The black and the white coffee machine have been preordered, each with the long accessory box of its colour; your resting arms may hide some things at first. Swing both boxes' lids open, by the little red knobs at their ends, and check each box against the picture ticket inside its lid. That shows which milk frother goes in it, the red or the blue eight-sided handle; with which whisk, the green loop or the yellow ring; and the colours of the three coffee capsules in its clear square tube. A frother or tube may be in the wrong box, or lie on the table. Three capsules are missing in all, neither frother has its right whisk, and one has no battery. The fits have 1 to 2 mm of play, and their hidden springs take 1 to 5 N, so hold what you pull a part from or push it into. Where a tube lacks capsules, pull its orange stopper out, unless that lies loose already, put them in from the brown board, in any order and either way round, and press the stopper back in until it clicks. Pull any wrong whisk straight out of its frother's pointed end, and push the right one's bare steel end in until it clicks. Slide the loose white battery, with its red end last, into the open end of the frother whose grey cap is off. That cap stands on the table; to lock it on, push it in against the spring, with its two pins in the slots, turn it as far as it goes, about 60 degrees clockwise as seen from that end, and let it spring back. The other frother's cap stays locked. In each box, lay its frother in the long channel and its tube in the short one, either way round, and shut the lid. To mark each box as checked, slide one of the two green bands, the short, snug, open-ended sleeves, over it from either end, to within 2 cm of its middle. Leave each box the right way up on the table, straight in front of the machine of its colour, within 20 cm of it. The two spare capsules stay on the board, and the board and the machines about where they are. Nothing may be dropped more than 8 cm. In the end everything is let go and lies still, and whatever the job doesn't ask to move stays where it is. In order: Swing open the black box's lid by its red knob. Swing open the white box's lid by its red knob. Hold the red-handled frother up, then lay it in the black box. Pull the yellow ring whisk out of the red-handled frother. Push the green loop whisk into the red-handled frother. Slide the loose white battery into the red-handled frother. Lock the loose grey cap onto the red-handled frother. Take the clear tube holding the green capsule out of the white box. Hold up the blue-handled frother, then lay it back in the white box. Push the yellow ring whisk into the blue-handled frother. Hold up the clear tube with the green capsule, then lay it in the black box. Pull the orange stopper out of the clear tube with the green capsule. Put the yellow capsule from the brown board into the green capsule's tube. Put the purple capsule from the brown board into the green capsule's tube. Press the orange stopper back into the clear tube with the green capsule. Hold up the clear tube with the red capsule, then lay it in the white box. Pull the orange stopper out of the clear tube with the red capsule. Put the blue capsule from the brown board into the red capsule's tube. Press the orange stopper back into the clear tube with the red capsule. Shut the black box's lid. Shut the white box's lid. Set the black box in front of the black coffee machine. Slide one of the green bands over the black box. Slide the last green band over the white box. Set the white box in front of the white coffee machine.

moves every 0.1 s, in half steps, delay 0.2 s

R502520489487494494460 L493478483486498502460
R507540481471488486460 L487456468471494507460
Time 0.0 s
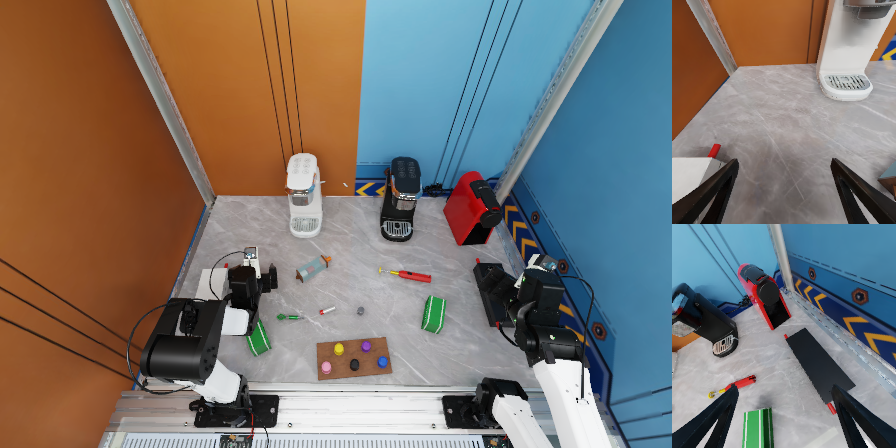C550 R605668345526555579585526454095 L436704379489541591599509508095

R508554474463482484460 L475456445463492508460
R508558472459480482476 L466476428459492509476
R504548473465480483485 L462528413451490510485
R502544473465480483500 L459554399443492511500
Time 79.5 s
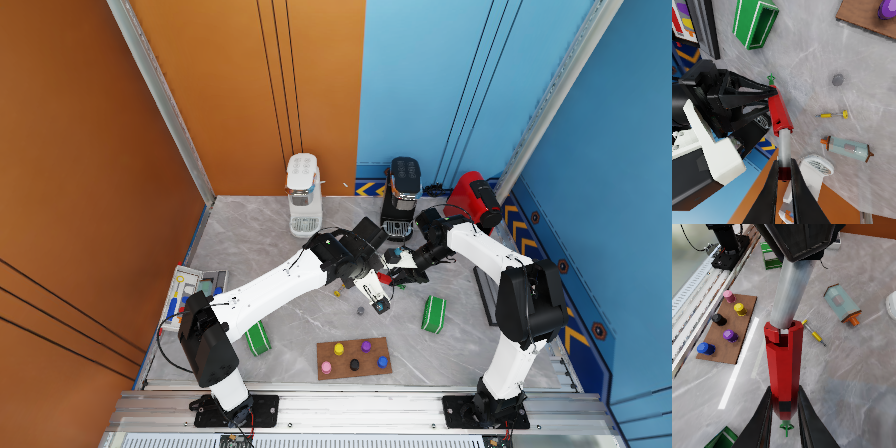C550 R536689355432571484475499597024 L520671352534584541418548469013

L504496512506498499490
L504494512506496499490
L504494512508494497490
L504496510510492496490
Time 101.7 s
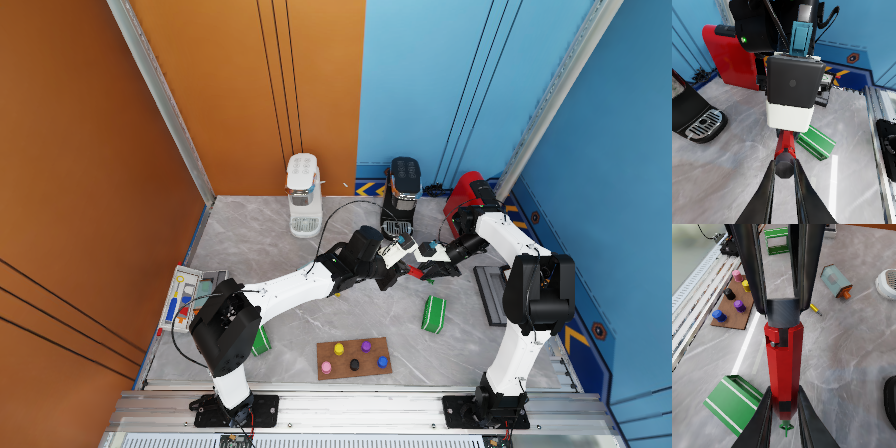C550 R558687359431571483476499597024 L547673355583549526529502404019

L502512498537544516490
L502512498537544516490
L502514498539542516490
L502514498528532512490
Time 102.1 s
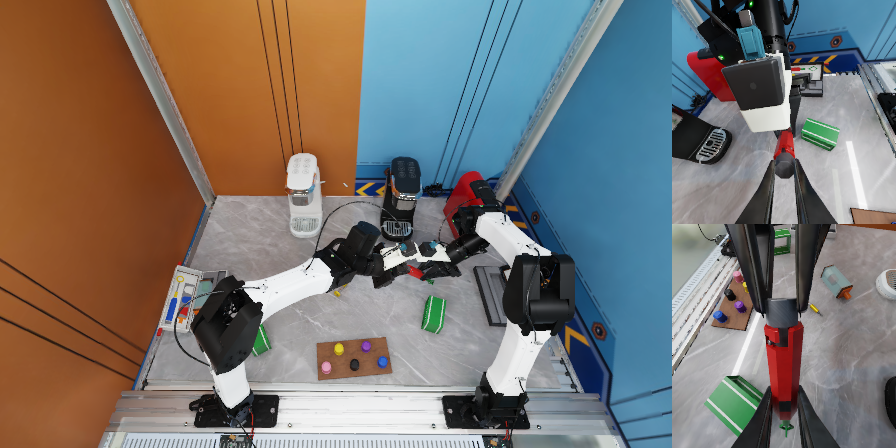C550 R558687358431571483476499597024 L547673354585549519509520403019

L502512498517520507490
L500512502509512507490
L500512502507510505490
L500512502507510505490
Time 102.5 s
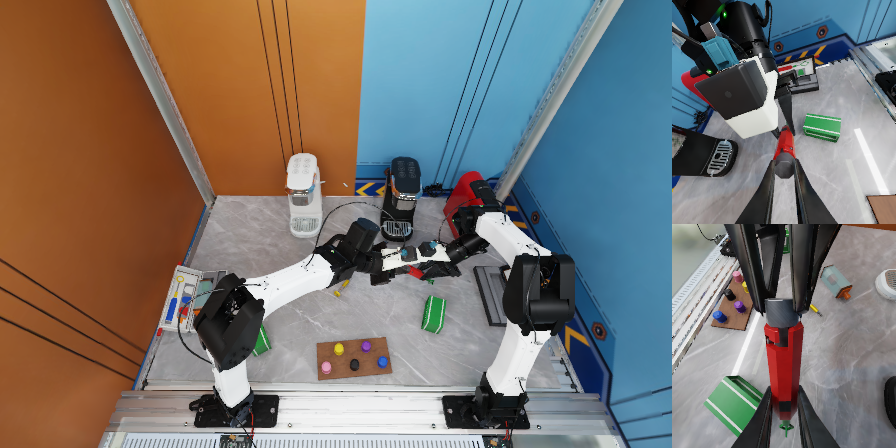C550 R558687359431571484476499597024 L547673354585550515500529404019

R502502498 L500514502507510505490
R502502498 L500514500507510505490
R504502497 L500512500507508505490
R503502495 L500512498505508505490
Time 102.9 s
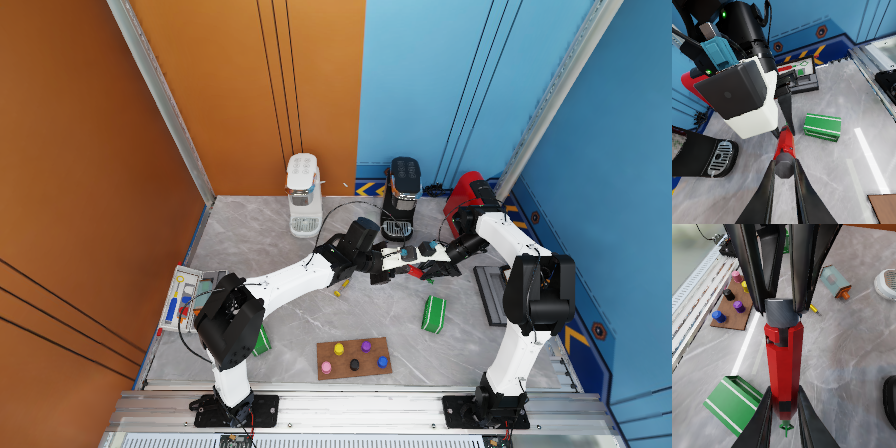C550 R558687359431571484476499597024 L547673355585550515499529404019

R503502495 L500512500505508505490
R503502495 L500512498505508505529
R501502496 L500512498507508505529
R502502498 L500512500505506505524
